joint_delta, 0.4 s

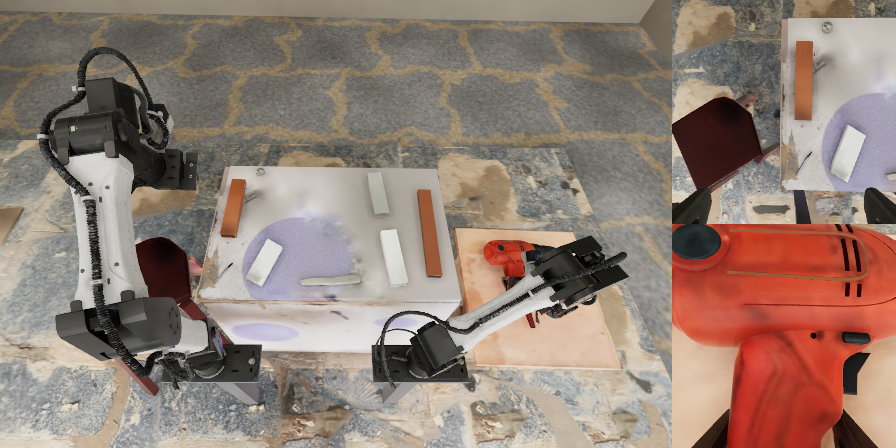R joints -68 144 71 0 -43 -64, 267 -577 17, 71 6 -70, 6 -100 -3, 59. L joints 13 77 99 -84 6 12, 274 279 458, 47 1 -88, 0 -100 -1, 94. Camera -186 -30 1007, 55 -1 -84, 0 -100 2

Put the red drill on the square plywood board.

R501499497493509498535
